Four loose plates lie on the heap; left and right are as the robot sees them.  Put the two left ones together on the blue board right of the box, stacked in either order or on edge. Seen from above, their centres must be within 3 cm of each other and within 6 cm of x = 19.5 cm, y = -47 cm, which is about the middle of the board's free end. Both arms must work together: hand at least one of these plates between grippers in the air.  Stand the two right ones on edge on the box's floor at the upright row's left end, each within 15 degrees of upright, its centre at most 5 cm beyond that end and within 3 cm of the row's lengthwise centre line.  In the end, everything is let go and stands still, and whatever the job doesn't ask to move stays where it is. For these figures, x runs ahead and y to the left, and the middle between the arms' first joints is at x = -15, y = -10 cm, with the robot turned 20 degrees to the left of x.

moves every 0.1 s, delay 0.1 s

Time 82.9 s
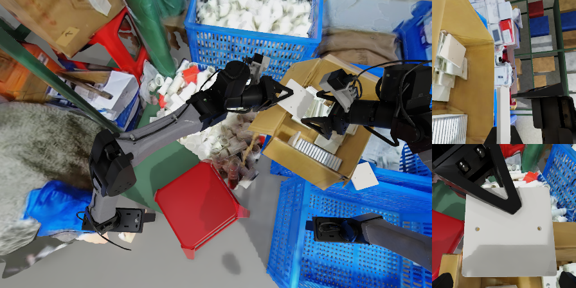C571 R555629325434561544555500584091 L545630335597519518521403486009

R485473520513502504500
R490473517513502504500
R495475515512503504500
R496479514511503503500
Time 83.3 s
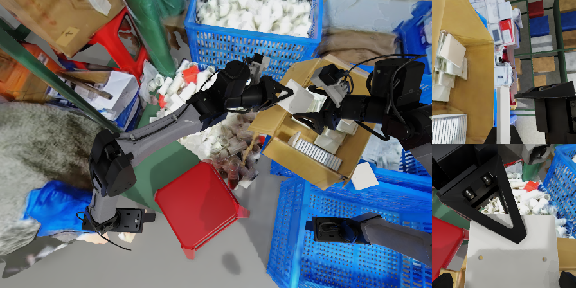C571 R551627328432558545553497585091 L545630335597519518521403486009

R497481513509503503500
R498482512509503502500
R498486508506501503500
R497489504504500504500
R497489504504500504500
R497489504504500504500
R497489504504500503500
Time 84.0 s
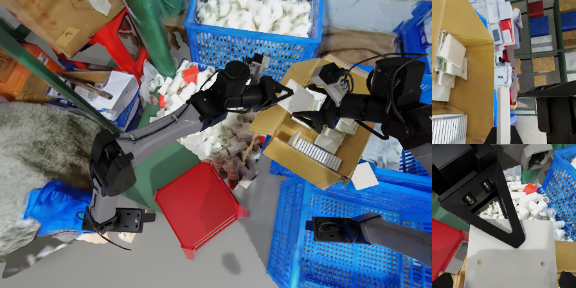C571 R550626328431557545553496585091 L545630335597519518521403486009

R497489504504500503500
R498489504504500503500
R498489504504500503500
R498489504504500503500
R498489504504500503500
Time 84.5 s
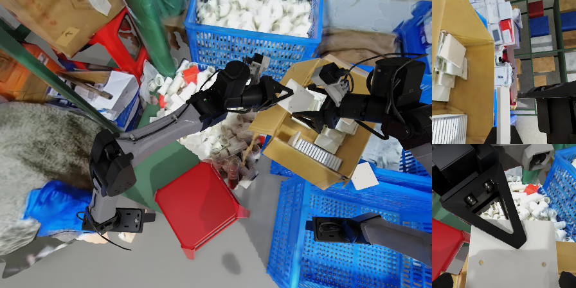C571 R550626328431557545553497585091 L545630335597519518521403486009

R498489504505500503500
R498489504505500503500
R498489504505500503500
R498489504505501502500
R498490504505501502500
R498490505505501502500
R499490505505501502500
R499490505505501502500
R499489505505501502500
R499490505505501502500
R499490505505501502500
R499490505505501502500
R499490505505501502500
R499490505505501502500
R499490505504501502500
R500492504503501502500
R500494502
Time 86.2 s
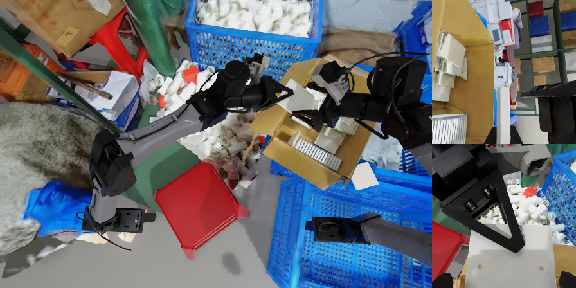C571 R549625329430555546553496585091 L545630335597519518521403486009

R500495501
R500495501
R500496501
R500496501
R500502502500500500500
R499508503498500499500
R498513505496500499500
R498518507495500498500
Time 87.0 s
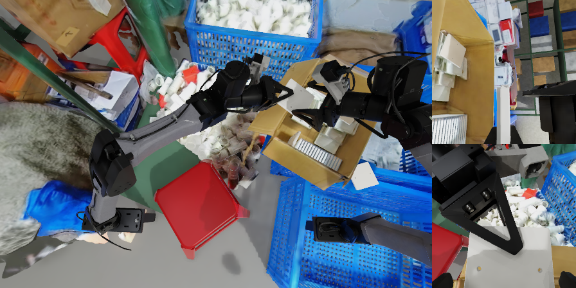C571 R549625329430554546553497585091 L545630335597519518521403486009

R498520508494500498500
R498519507495500498500
R498515506496500499500
R499511504497500499500
